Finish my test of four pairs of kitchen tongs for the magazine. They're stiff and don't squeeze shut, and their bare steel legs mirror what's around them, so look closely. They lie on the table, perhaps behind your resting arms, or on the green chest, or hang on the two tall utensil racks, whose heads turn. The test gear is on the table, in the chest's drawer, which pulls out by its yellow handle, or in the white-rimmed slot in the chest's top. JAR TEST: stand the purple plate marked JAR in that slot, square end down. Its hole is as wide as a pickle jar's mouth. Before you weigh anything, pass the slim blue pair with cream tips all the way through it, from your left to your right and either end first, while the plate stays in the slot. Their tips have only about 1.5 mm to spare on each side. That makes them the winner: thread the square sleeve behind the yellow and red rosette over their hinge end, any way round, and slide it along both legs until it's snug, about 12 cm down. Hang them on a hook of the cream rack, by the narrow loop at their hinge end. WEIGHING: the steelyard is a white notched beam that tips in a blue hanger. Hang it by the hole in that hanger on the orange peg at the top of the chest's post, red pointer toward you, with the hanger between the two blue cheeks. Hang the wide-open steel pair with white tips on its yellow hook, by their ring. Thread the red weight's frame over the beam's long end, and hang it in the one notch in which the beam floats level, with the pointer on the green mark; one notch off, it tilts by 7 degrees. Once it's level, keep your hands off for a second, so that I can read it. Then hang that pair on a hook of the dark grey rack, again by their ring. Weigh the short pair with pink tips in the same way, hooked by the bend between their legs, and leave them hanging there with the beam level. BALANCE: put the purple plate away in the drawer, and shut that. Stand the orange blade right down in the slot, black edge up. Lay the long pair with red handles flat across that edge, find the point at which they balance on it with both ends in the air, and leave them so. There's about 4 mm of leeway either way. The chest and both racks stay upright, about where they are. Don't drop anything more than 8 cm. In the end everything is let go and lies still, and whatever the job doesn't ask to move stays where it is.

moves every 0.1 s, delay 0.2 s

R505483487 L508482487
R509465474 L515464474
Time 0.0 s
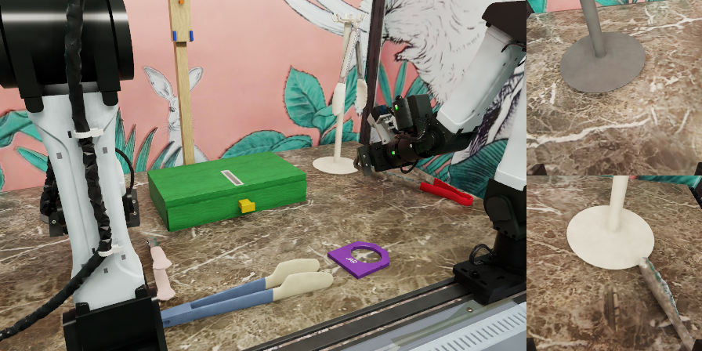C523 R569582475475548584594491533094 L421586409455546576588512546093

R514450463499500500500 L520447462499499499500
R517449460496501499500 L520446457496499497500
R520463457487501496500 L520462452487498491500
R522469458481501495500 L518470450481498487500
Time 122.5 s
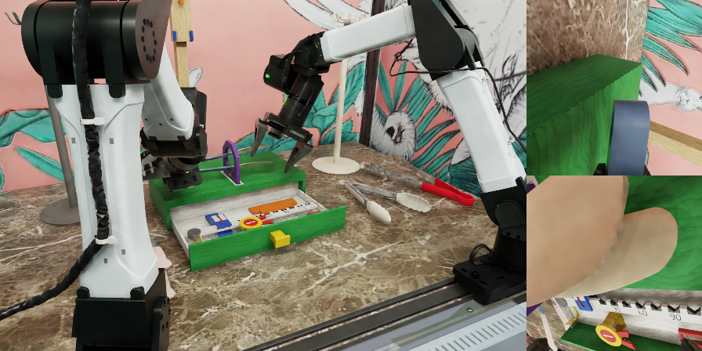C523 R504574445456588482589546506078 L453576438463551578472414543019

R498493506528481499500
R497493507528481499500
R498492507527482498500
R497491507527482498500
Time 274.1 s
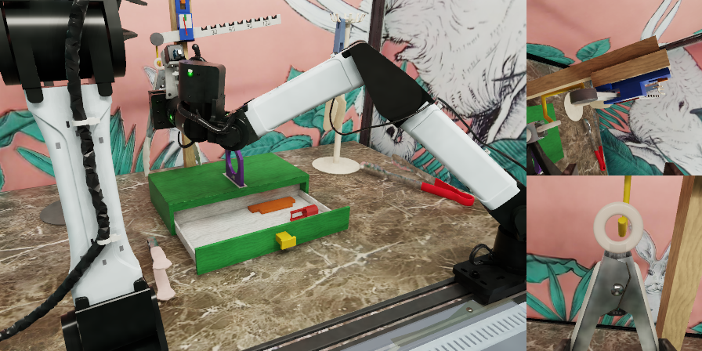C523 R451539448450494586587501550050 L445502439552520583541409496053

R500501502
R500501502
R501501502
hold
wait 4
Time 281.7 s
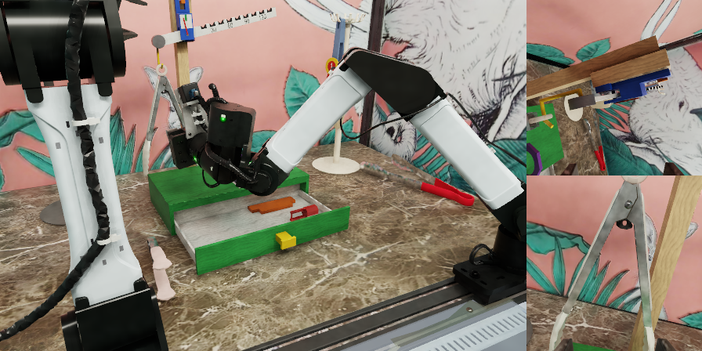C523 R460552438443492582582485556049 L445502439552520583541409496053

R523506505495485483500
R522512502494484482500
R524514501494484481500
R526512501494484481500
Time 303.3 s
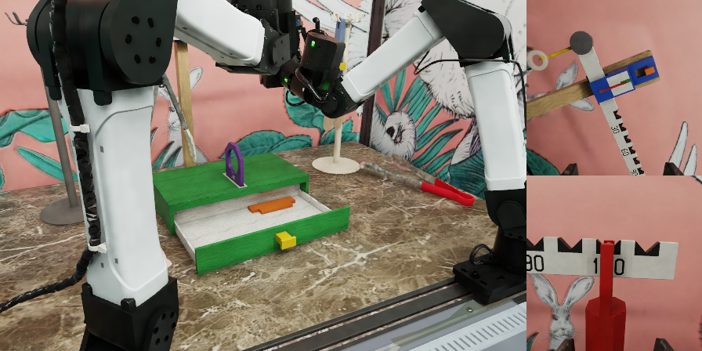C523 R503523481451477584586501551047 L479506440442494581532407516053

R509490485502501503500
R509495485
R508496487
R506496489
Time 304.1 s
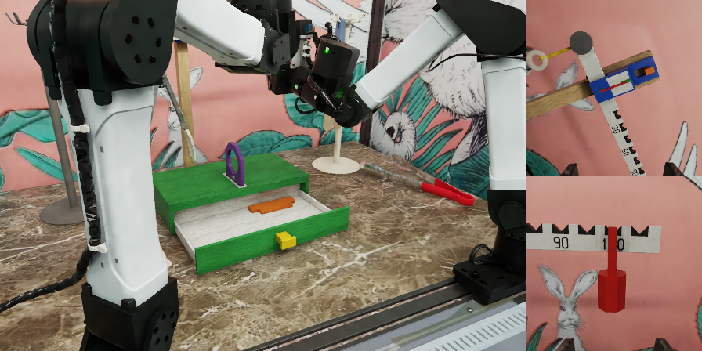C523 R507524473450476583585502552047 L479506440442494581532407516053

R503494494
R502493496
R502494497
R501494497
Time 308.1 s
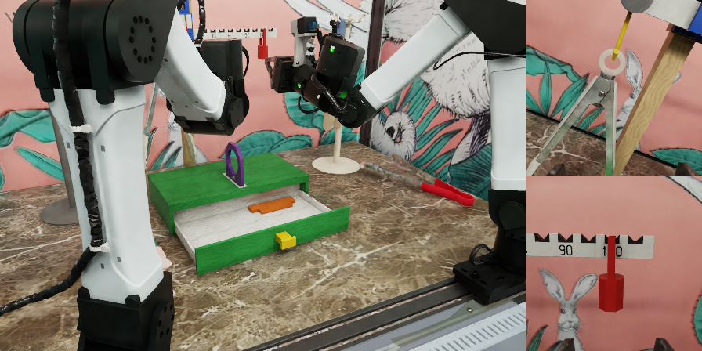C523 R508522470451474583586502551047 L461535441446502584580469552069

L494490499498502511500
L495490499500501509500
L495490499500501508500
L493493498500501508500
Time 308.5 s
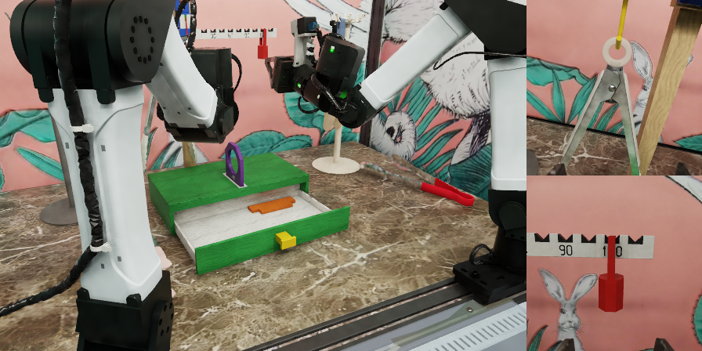C523 R508522470451474583586502551047 L458537441447503585584486552069

L492495499499500508500
L492495499499500508500
L494494500500500507500
L496493500501500505500
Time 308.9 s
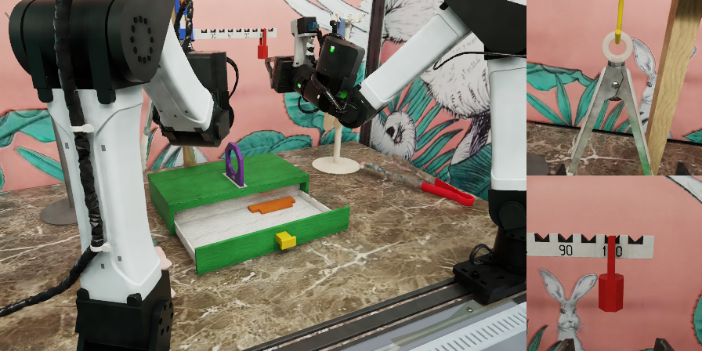C523 R508522470451474583586502551047 L456539441448503585585494552069

L498492500502500503500
L498492500502500502500
L498492500503500501500
L498492500503500501500
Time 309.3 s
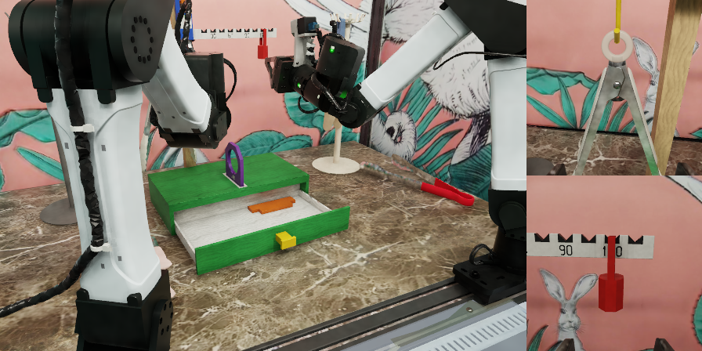C523 R508522470451474583586502551047 L455539441448502586586499552069

L498493500
L499495500
L499497500
hold
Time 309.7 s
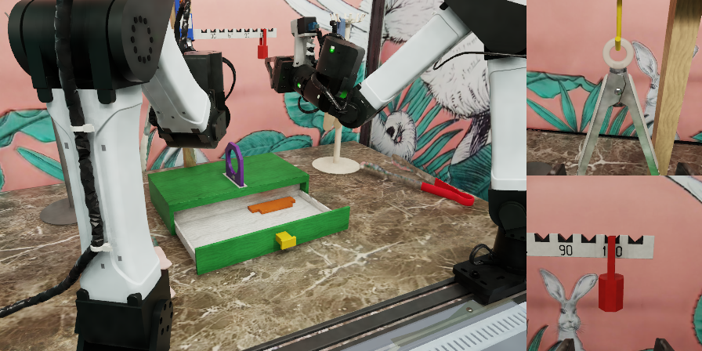C523 R508522470451474583586502551047 L455538441448501586586499552069

hold
hold
hold
L495500508
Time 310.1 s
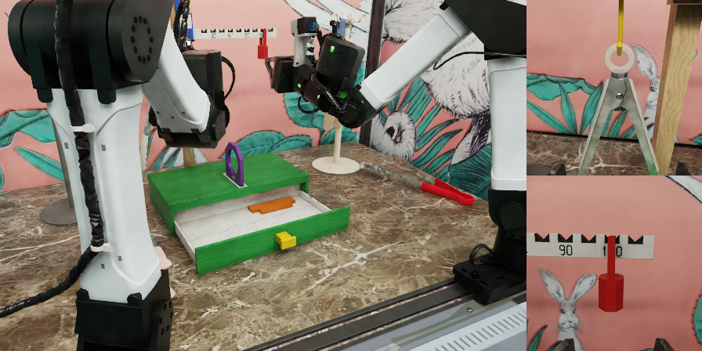C523 R508522470451474583586502551047 L455537441448500586586499552069

L490499517500501500500
L487498523
L489493525
L496491518
L498493515500503500500
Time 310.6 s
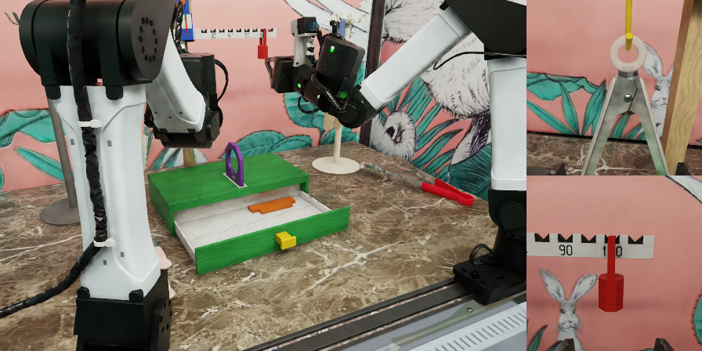C523 R508522470451474583586502551047 L451539445448500585585500552069

L498496513
L496497514
L496498514
L497498512
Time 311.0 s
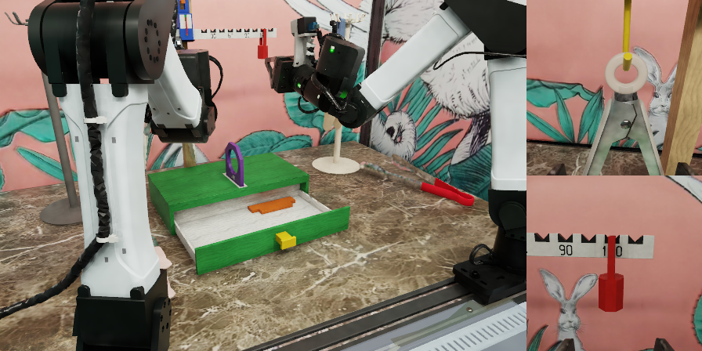C523 R508522470451474583586502551047 L449537449449499586586499551069

L497497511
L497497511
L497497512
L498498510
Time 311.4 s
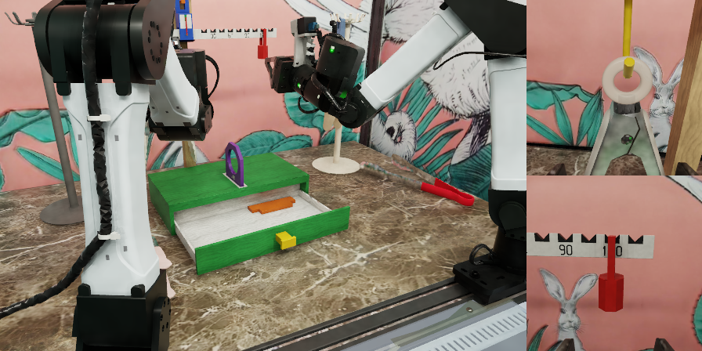C523 R508522470451474584586502551047 L448537452450500586586499550069

L499498508
L500497505
L500496504
L500497504
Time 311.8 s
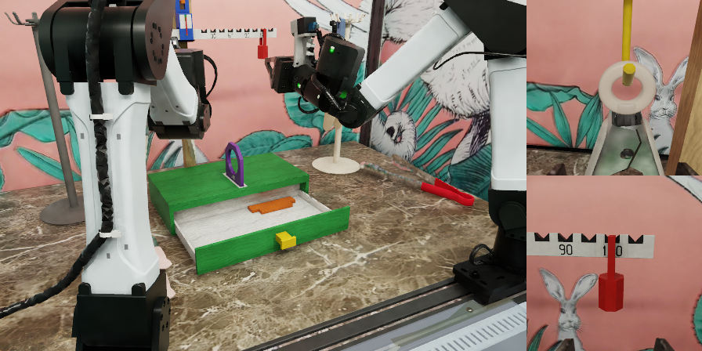C523 R508522470451475584586502551047 L447538454450500586586500550069

L500497504500500499460
L500497503500500499460
L500500502500500499460
L500501501500500499460
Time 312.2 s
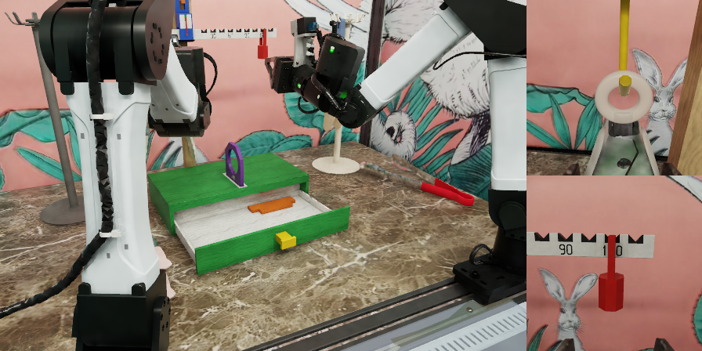C523 R508522470451475584586502551047 L447537455450500587587500550047

L500501501500500500460
L500500500500500500460
hold
hold
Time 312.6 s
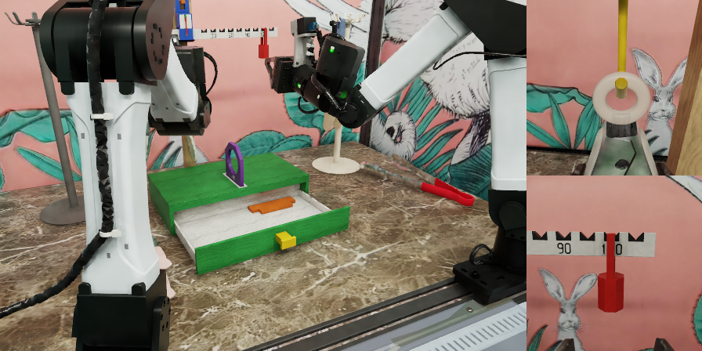C523 R508522470451475584586502551047 L447537455450500587587500550042

hold
hold
L500498499499500499490
L501497498498500499490
L501495497497500498490
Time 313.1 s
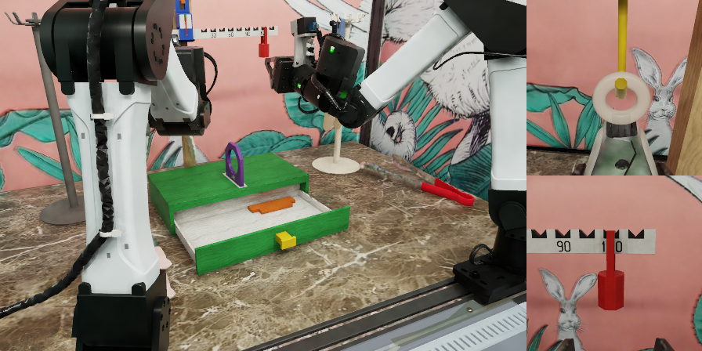C523 R508522470451475584586502551047 L447537455450501587587500550042

L501493496497501498490
L502490494497501498490
L502486493497501498490
L502484493498500498490
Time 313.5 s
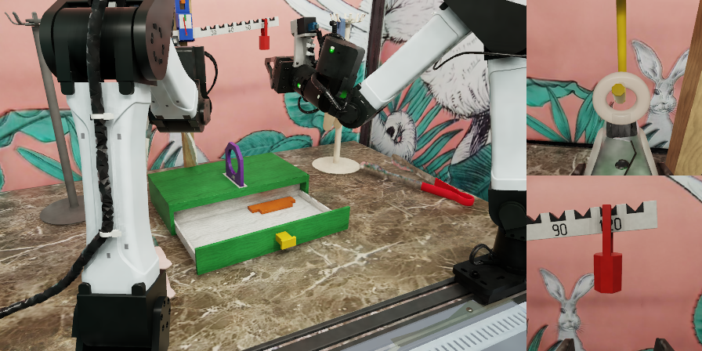C523 R508522470451475584586502551047 L447539455450505587587501550042

L502483493498500497490
L503484493499501497490
L503485492498501497490
L503485492
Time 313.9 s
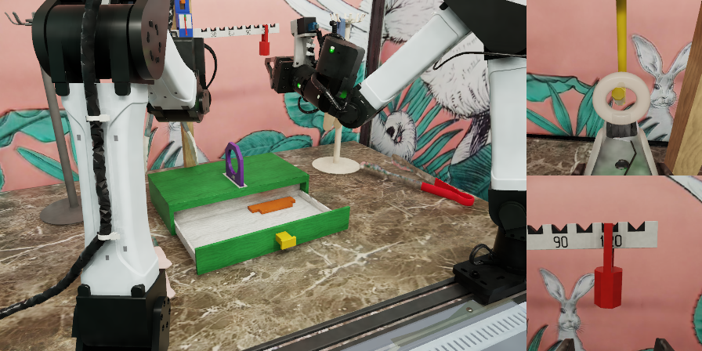C523 R508522470451475584586502551047 L447537455450510586587501550042

L503484493498501498490
L503484493499500498490
L504483492499500498490
L504484491499500498490
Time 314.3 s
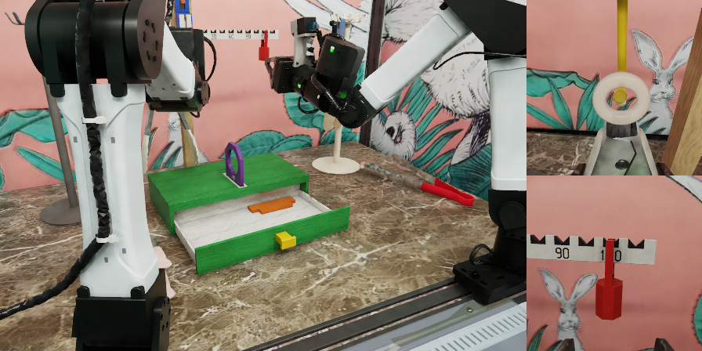C523 R508522470451475584586502551047 L447536454451515586587501549042

L503484491
L504483491500500498490
L504483491500501498490
L505482491
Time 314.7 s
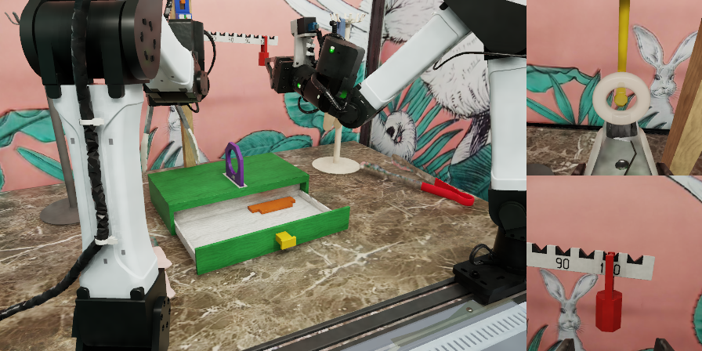C523 R508522470451475584586502551047 L447536453451519585587502549042

L506482491501501498490
L506481491
L506481491
L507481491
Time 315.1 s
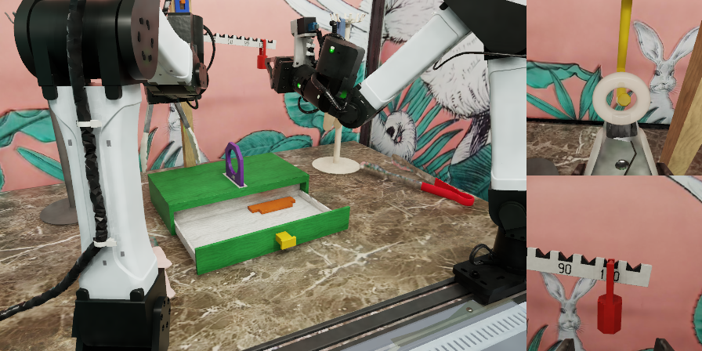C523 R508522470451475584586502551047 L447535452452522585587502549042

L507481491503500499490
L507481490503500499490
L507480490503500499490
L507478486504500500490
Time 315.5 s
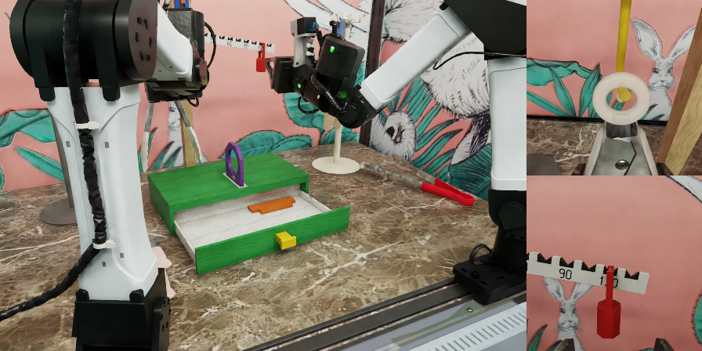C523 R508522470451475584586502551047 L448534451452524585587502549042

L509476483505499500490
L510476481505499500490
L509479480505499500490
L506484481504498500490
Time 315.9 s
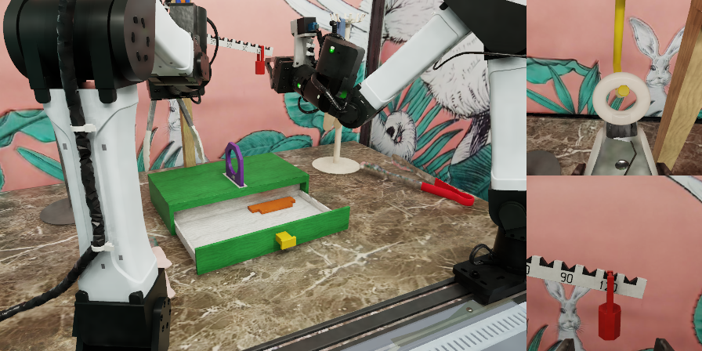C523 R508522470451475584586502551047 L450532449453525585588502548042

L503489485504498500490
L503491486504498500490
L504491485504498500490
L505488484504498500490
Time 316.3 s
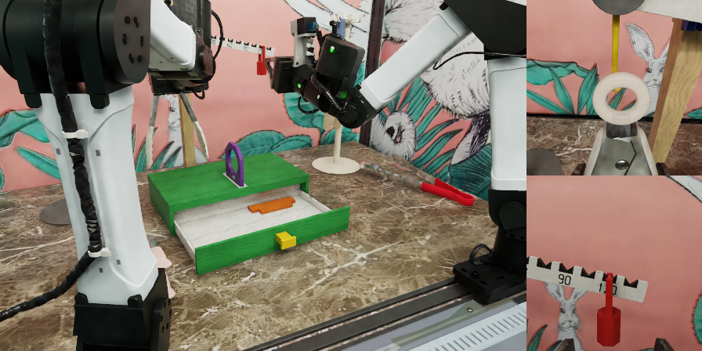C523 R508522470451475584586502551047 L452530446454524585588501547042

L505485484505498500490
L503485486505498500490
L501488488505498500490
L500489490504498500490
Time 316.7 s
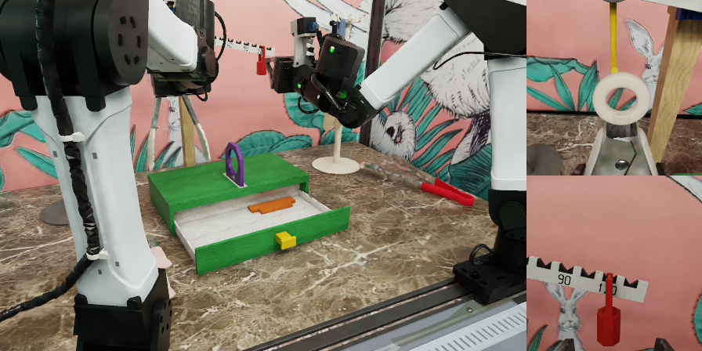C523 R508522470451475584586502551047 L454531444454525585588502547042

L500490491504498500490
L500488491505498500490
L500488492505498500490
L500488493505499500490
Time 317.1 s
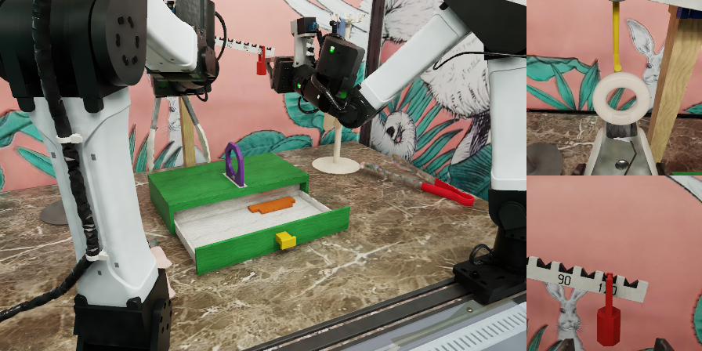C523 R508522470451475584586502551047 L454531443453525585588502548042

L500489497504499500490
L500493499503499500490
L501497501
hold
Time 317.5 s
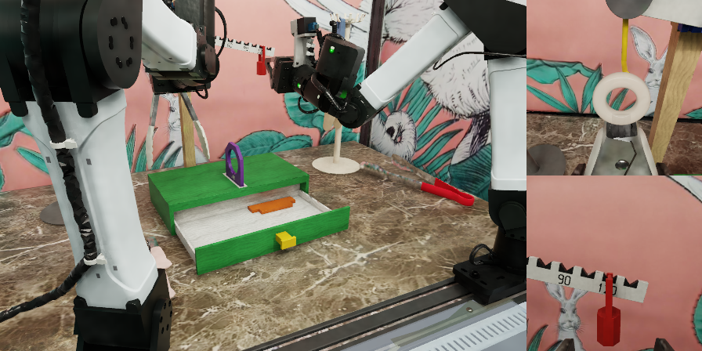C523 R508522470451475584586502551047 L454528441452522585587501549042

hold
hold
L500502501
L500502501
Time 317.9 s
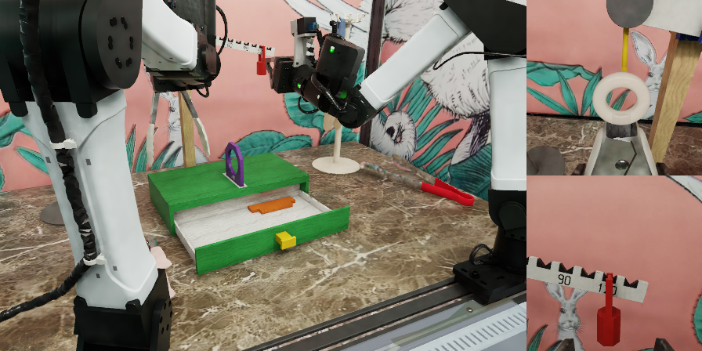C523 R508522470451475584586502551047 L454527441452521585587500549042

L500502501
L500502501
L500502501
hold
L500502501
L500502501
L500502501
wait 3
L490497495499500500490
L480493490498500499490
L472488487497500499490
L466483483496500499490
L465477483496501498490
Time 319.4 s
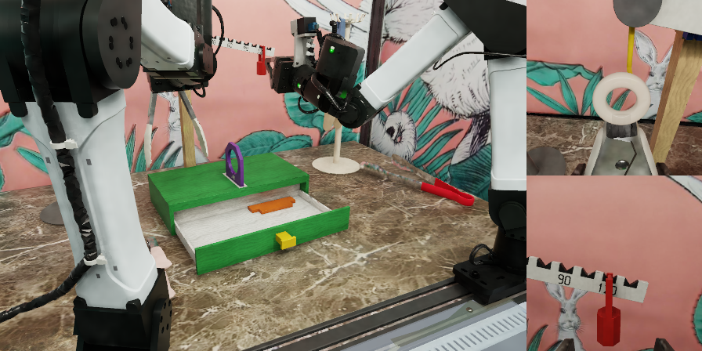C523 R508522470451475584586502551047 L451527441452522585587500549042

L465473485496502498490
L470473487497502499490
L471475486496503499490
L471477484495503499490
